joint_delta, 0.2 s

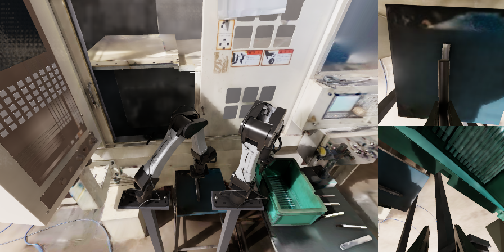R joints -39 87 45 -59 4 11, 136 -317 189, -19 6 -98, -75 -66 10, 32. L joints -48 139 60 -5 -9 -57, 247 -42 -18, 17 5 -98, 15 -99 -2, 12. Camera -410 1 890, 78 1 -62, 1 -100 0

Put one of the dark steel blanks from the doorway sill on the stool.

R399506549482522451499 L493572547530513516488
